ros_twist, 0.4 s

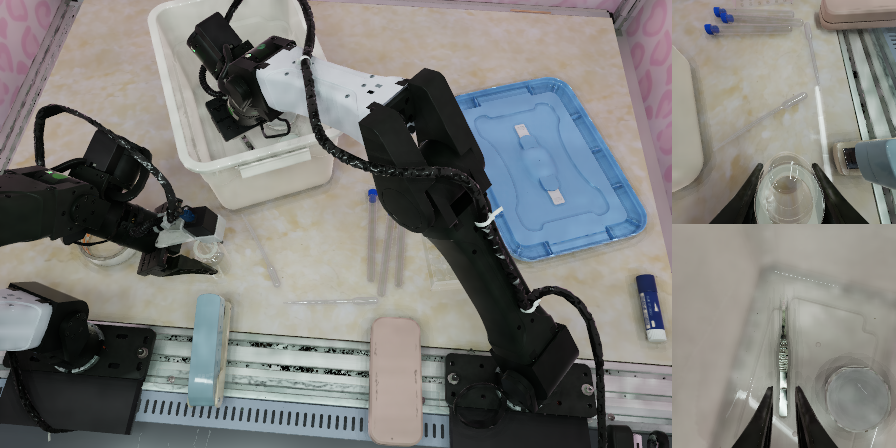R 387 140 50, 36 33 -87, 62 -78 -3, 21. L 144 143 46, 0 -71 -71, -100 0 1, 44. Camera -100 -60 700, 43 3 -90, 8 -100 0

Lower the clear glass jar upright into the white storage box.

right_twist: {linear: {x: -0.038, y: -0.059, z: 0.107}, angular: {x: -0.04, y: 0.04, z: -0.11}}
right_gripper: {position: 0.021}
left_twist: {linear: {x: 0.005, y: 0.000, z: 0.017}, angular: {x: -0.01, y: -0.05, z: 0.00}}
left_gripper: {position: 0.000}
